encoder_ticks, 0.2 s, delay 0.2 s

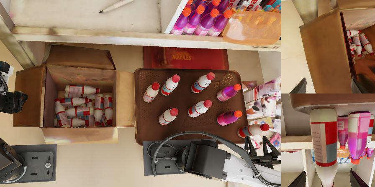R joints -111 162 85 -78 -67 26, 53 -532 413, 99 -1 -17, 1 100 2, 62. L joints 32 116 17 23 27 39, 224 281 382, 43 -26 -87, -22 -96 18, 62. Camera -4 12 1184, 28 -17 -95, -5 -99 16
789,3888,3019,1164,1286,2342,62,2408,3370,2245,2314,2350,2487,62

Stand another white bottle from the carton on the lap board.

779,3828,2999,1142,1301,2329,63,2408,3370,2245,2313,2350,2487,63
